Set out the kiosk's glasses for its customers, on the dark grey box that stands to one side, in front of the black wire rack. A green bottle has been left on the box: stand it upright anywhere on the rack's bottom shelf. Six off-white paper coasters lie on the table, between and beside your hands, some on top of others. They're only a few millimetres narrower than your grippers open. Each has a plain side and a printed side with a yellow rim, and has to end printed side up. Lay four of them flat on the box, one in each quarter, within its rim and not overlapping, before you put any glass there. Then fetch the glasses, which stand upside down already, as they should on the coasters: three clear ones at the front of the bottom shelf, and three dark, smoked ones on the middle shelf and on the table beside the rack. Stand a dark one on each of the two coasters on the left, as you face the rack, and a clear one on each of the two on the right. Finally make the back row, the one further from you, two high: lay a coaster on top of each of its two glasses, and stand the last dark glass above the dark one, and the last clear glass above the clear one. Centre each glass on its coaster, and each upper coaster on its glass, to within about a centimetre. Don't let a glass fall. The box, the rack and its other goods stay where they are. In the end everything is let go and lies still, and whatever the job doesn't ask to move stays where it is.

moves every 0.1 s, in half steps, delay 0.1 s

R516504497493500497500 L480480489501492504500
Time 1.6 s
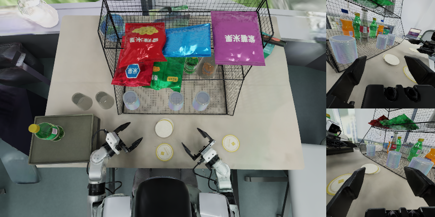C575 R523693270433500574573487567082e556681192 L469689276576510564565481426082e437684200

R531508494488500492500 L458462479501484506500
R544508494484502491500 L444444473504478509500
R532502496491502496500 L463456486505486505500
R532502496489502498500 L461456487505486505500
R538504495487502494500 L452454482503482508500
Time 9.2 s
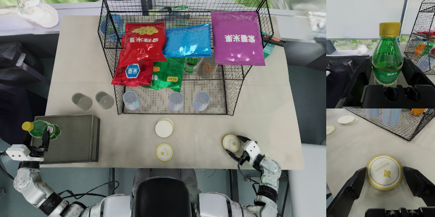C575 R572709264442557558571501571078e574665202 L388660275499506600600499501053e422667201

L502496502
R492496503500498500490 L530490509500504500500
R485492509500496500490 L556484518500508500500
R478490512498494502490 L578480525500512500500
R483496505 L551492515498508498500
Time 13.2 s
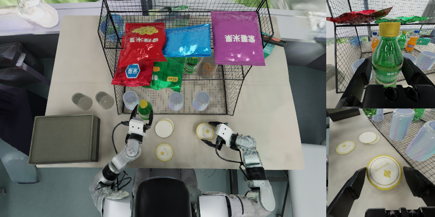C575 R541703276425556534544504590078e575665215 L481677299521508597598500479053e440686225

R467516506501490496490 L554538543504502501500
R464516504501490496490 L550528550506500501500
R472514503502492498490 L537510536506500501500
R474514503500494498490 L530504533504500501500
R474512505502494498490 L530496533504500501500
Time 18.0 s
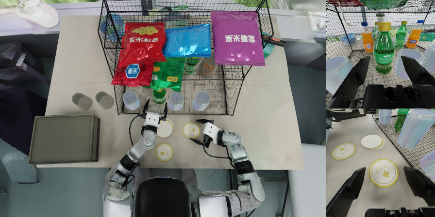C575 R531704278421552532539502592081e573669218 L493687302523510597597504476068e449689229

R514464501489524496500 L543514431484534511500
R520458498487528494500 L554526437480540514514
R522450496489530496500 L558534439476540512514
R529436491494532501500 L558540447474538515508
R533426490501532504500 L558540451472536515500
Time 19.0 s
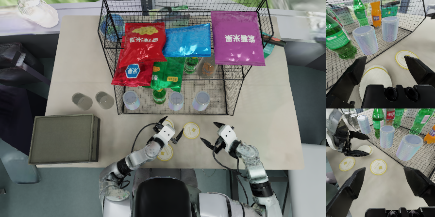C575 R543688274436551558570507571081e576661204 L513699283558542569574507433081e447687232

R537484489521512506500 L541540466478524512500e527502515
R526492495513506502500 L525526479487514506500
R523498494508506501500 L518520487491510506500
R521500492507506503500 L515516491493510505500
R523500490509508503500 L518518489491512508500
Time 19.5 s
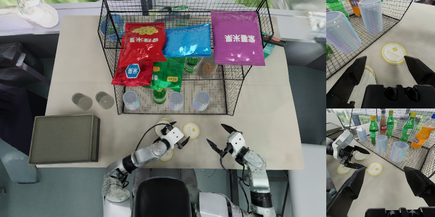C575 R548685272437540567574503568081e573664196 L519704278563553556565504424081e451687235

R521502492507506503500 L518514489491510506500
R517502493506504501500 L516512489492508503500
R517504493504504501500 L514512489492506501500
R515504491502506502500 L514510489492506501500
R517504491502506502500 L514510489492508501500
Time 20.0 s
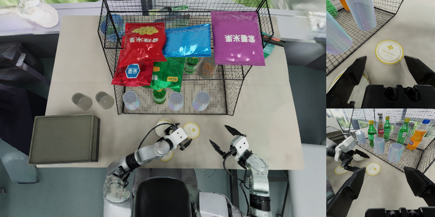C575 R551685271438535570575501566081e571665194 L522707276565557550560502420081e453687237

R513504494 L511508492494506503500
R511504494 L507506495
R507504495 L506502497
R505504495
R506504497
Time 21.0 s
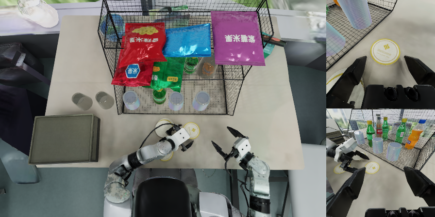C575 R552685270439534572576501564082e570666192 L524708275565560547558501418081e454686238

hold
L496510503
L494522503
L499524504
L503524504
L510516508
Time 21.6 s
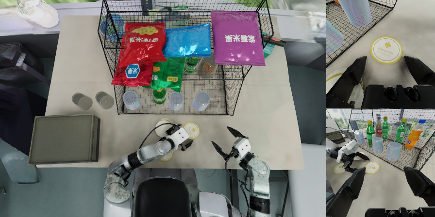C575 R552685270439534572576501565082e570666192 L524711276565559547558501418081e455686238

L516510511
L519512513
L519512513
L512512510
L505512507
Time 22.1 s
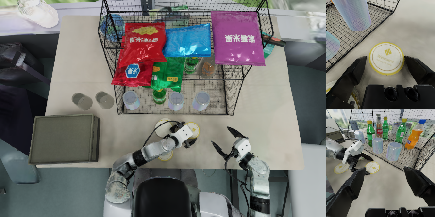C575 R552685270439534572576501565082e570666192 L529711279566558548558500419081e458686239

L498512502498502502484
L496512499498502502484
L495512497498502502489
L495512497499500504489
L495512497499500504489
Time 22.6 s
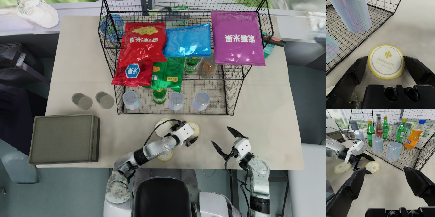C575 R552685270439534572576501565082e570666192 L530711280567557547558500418078e459686240

L493512497
L495510497
L495490497
L495470497
L497470496
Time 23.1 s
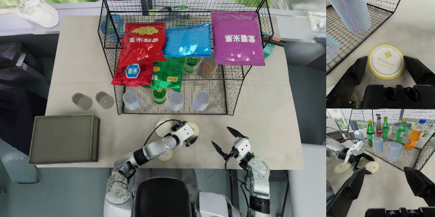C575 R552685270439534572576501565082e570666192 L529711279565560546557501418078e459686240

L502474502
L507476507505500493490
L507478507505500493490
L509478506505500493490
L509476506505500493490
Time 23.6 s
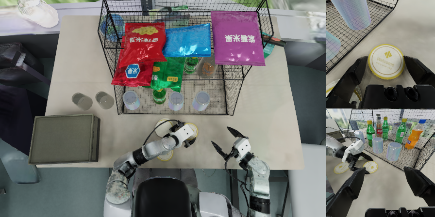C575 R552685270439534572576501565082e570666192 L528710278564562545557501418078e459685241

L509480506503500493490
L507486503
L504494501
hold
hold
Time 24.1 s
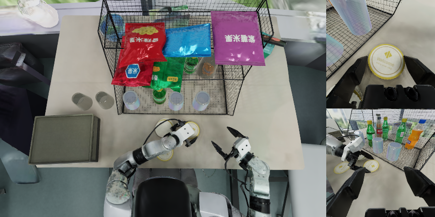C575 R552685270439534572576501565082e570666192 L529708279566559546557500418078e458685241

R492504501500498498500 L471490497498498502490
R482508503500496498500 L442480494
R472512505499494496500 L425474491497498505490
R476510504500494498500 L445482490
R476510504499494496500 L445480490
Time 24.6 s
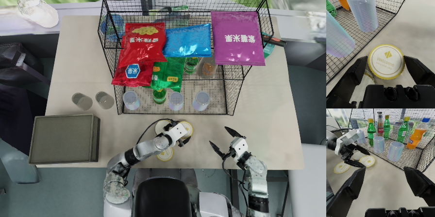C575 R549687271438536570575500566082e570666193 L519703278564561547558501419078e451684240

R474512505499494496500 L433480490494498503490
R470514505499492496500 L421476490495498505490
R476510504499494496500 L445482490494500503490
R476510504499494496500 L444482492
R472510505499492496500 L434482494494496503490
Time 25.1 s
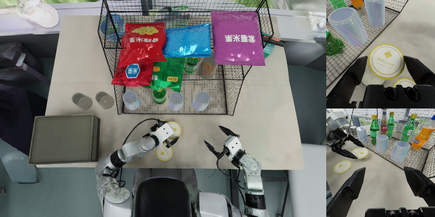C575 R545689272437538568573498568082e570667195 L506698277564562546558500419078e441681238

R469512506499490496500 L420478494494494503490
R476510502499492496500 L444482492494496501490
R476510502499494496500 L440480496496494501490
R474510505499494496500 L433478498496492501490
R469512506499492494500 L416476499496490503490
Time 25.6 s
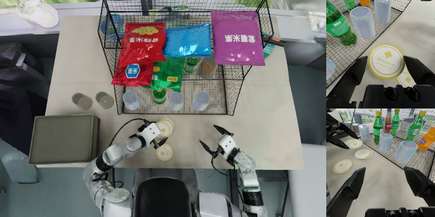C575 R540691273435539565570497571082e571668197 L491693276560565547562500422078e432676233

R476510502499492496500 L441478498498492500490
R474510501499492496500 L441474502500490498490
R472510503499492496500 L434474504500488498490
R468510504499492496500 L418472505498486500490
R476510502499494496500 L440474507500490500490
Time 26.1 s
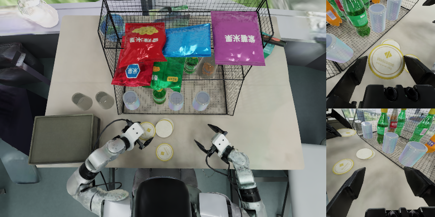C575 R535693273434541562567495574082e571669199 L477688276556566550567499426078e424669225

R474510501499494496500 L438472507502488500490
R472510503499492496500 L428472507500486498490
R468510502499490496500 L412470508500482500490
R476508500499492496500 L431470514504486501490
R474508501499492496500 L431470512505486503490
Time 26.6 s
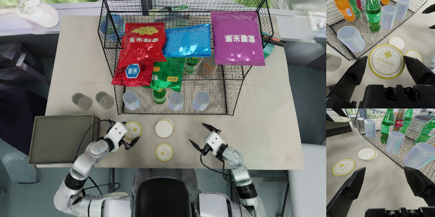C575 R530695274432543559563494577082e571671202 L464683276554565554572497431078e419662216

R470508501499492496500 L423470510503486504490
R466510502497492496500 L408468508501482504490
R476510500497494496500 L427472511502486502490
R476508500497492496500 L427472511502486502490
R472508501499492496500 L420470508501484504490
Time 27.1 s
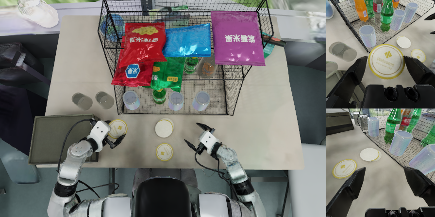C575 R525697275431546556561494579082e571672206 L451677276551564558577497436078e418658211

R468510502499490494500 L408468506501482504490
R473508499499492496500 L426472507501486504490
R473508499499494496500 L426476507501484504490
R472508501499494496500 L419476504501484504490
R466508502497492496500 L405474505501480504490
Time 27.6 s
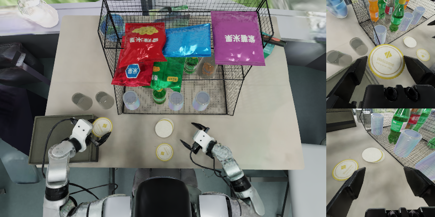C575 R520699275430548553557493582082e571673210 L436672277545564562583498444078e418655209

R474508501497492496500 L425478503501484504490
R473508499497492496500 L423488504501482504490
R472510501499492496500 L417496503500478502490
R468510502499492496500 L403500503503474504490
R474508501500492498500 L425500501501480504490
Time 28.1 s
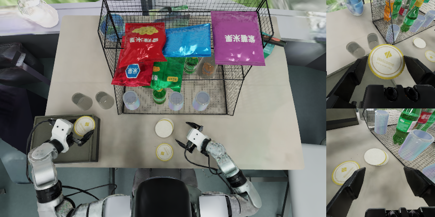C575 R514701276429551548552493585082e569675215 L418670278535563570590499456078e418654208

R476510500497494496500 L427510499501478504490
R474510503497494496500 L420522498500474502490
R468512504497492494500 L411528500502472502490
R476510502497492496500 L431522498501478504490
R478512502497494496500 L431524498501476504490
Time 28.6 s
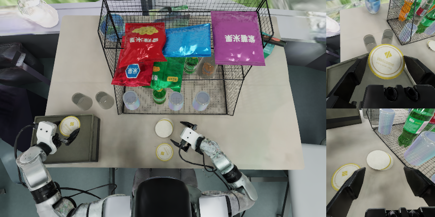C575 R509703276428553544549494587082e567677220 L404675279524561576596499471078e418655209

R474510503497494496500 L424528497501474504490
R470510503499492494500 L414532499500470502490
R476508502499494494500 L430528494498476502490
R480510502499494496500 L438526493498480502490
R482506501499494496500 L446522491499482504490
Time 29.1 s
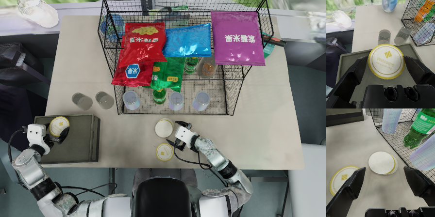C575 R505704277428556541546494589082e566678223 L393680279513559580599499485078e418657212

R482506503499494496500 L448520493499482504490
R484504501 L456518492496484503490
R486504502 L462512493496488503490
R488502502 L466512490496490503490
R489500504502496498500 L470510489497490505490
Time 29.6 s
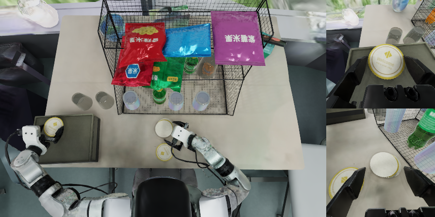C575 R502706277428557539544495590082e564679225 L385684280505557582600499495078e418658215

R489500504 L472506491497492505490
R491500504 L474506492497492505490
R490500502 L474506490496492503490
R490498502 L478504490496494503490
R492496501 L484502491494496503490
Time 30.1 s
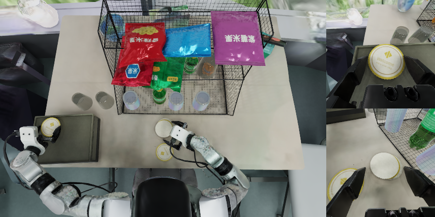C575 R501706277428558538543495590082e563680226 L382685280502557582600499499078e418658217

R494496503 L488500490495496505490
R494496503 L490498490495498505490
R492494503 L490496492
R494496503 L490496492
R496498501 L493496495
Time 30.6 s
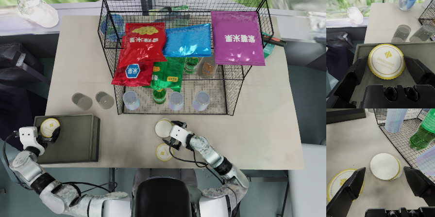C575 R501706277428558538543494590082e563680227 L381685279500558581600500500078e418658218

L495498497
L498498498
hold
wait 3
R493508507498498500500 L496508503
R490514512496498501500 L495514507
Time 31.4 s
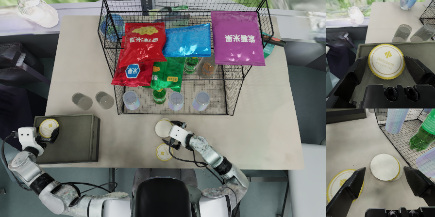C575 R500706278428558538542494590082e563680227 L380685279500559581600501500078e418658218

R488518512 L493518507
R492518510496500501500 L495522505
R493512505 L498518502
R495510505496500501500 L498518502
R491508506 L499518504
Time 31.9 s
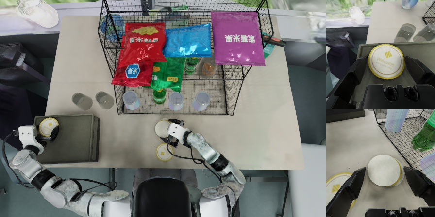C575 R498709280427558536542497591082e560681230 L379687281499558581600501500078e419657222

R493506505 L499516506
R494508503496500503500 L500514500
R496508501 L504512497
R498506500 L506506501500502498514
R498504500 L507504503502500498505
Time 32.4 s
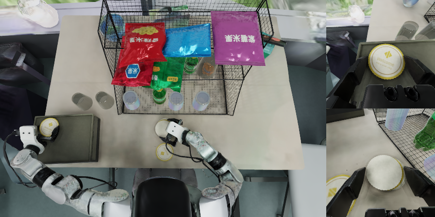C575 R497711280426558535542499591082e559681230 L378689280499559580600502500079e419657224

L505502505
L503500504
hold
hold
hold
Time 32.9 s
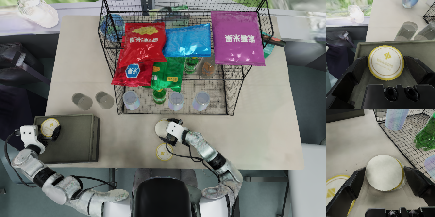C575 R497711281426558535542499591082e559682230 L379689281499558581600500501081e419658224

hold
R500500498498500500484
R502500498498500500484 L502502500
R502500498498500500488 L502496500
R500500500498500500488 L500490502504502499500
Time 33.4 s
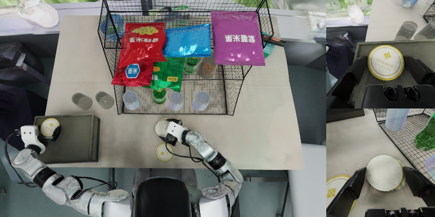C575 R497711280426558535542499591078e559682230 L379689281500558581600501500081e419658223

R502500500500500500488 L500482502508500499500
L498478498510500500500
R499490496 L498470500512500500500
R499480494 L497462507516498501500
R497472492 L496468503514498501500
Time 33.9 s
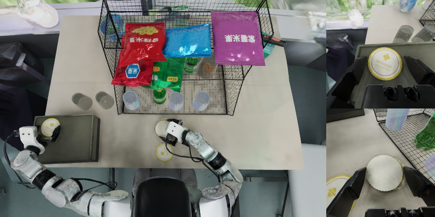C575 R497709280426558534542499591078e559681231 L379686281500553585600500499081e419658221

R495474493 L498474502510500500500
R495476495 L499480504508500499500
R495478497 L498484500506498499500
R497478496 L496482501506498501500
R497478496 L498482502506500501500
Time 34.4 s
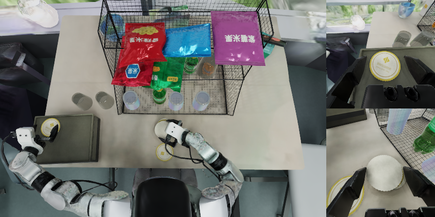C575 R496706279426558534542499591078e560681231 L379683281501550587600500499081e419658220

R497480496 L496484503506500501500
R496486499 L496486501
R498492500 L496488501
R498494500 L498490500
R498494500 L498490500
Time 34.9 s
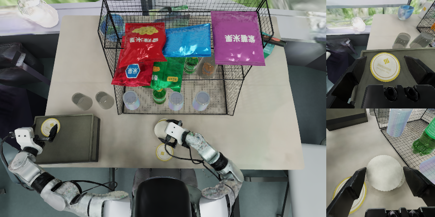C575 R496704278427558534542499591078e560681232 L379682281500548588600500500081e419658220

R498496500 L496492501
R498496500 L498496500
R498496500
hold
hold
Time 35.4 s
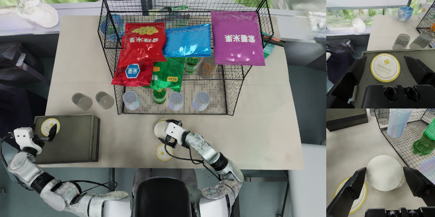C575 R496703278426558534542499591078e560681232 L379681281500547588600501500081e419659218

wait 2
R500488498493498507490 L528492499508506501500
R499476494487494517490 L559486498516514501500
R499472492482494522490 L580470504525520504500
R501474494480494524490 L583458509531522503500
R501472494480494526490 L582456506531522505500
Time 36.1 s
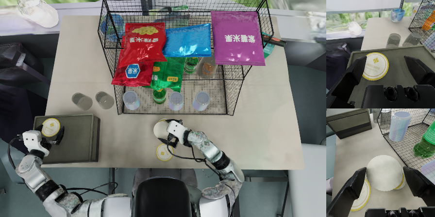C575 R496698277419552527538511592078e560680232 L390681280508540591599502490081e420663209

R501472492480494524490 L578464502529520503500
R501472492480494524490 L577464500529518505500
R501472492478494524490 L579466498529518505500
R501474494480494524490 L577470496527518505500
R499472494480494526490 L577470496527518505500
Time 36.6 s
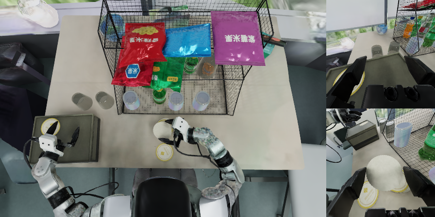C575 R495692275410539517530529591078e560680232 L408675280523522595597507475081e424670201

R499472494478494526490 L576474494527520503500
R499472494480494526490 L574478493525518504500
R499472494480494526490 L576482490525518504500
R499474494478492526490 L579482490525518504500
R499474494480492526490 L572486491523516504500
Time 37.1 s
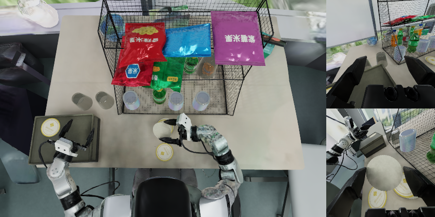C575 R495685274403523508518546587078e559680233 L425671279536504593592515463081e429676197

R499476494480494526490 L574486491523516504500
R497474494479494528490 L577488488525518504500
R499478496480494526490 L573488489525518504500
R499478496478492526490 L576488490525518504500
R499474496478492526490 L581488489527520503500
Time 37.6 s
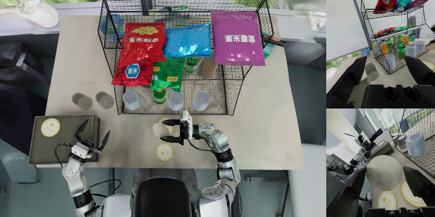C575 R495680273400505502505559581078e558681233 L441668277548489587586524455081e435681197

R497476496480492526490 L575488489525518504500
R499474494479492528490 L577490488527520503500
R499472494477490531490 L581490487527522503500
R501476496482492524490 L565492490523518502500
R501474494480492526490 L567494488523522502500
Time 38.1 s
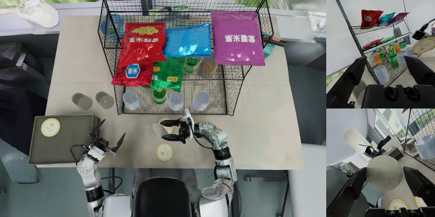C575 R494674273401485497488569571078e555683234 L456665275561475575578535449081e441686200

R501468492475490533490 L574494485529526501500
R500462490473490539490 L581496485531530501500
R504462491471490540490 L580498484533532502500
R506460489471488540490 L578498484531532503500
R506462489470488538490 L576498482531532503500
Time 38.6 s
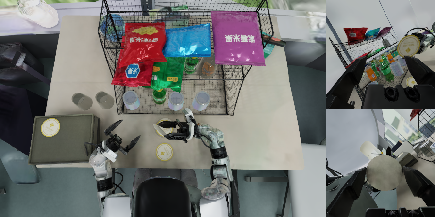C575 R495666271408460496465574558078e552684234 L471663272575461553566549444081e446690207

R504476491480492526490 L552500487520522500500
R503480493482492524490 L547502488518520501500
R503480493482492524490 L547500488518520501500
R503478491480492524490 L549498489520522500500
R503486493487494517490 L535500492512516500500
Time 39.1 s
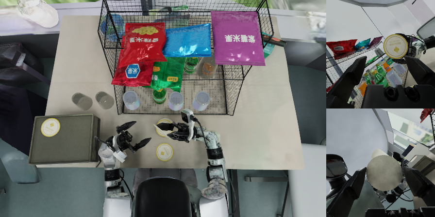C575 R496660270418443499449572547078e549686233 L481663270583455534556560443081e449692214

R501488494488494514490 L531500492510514498500
R501490494488494514490 L529498491510512498500
R501490494488494514490 L529496491511512496500
R501492494490494512490 L527496491509512496500
R499492494490494512490 L527496493509512496500
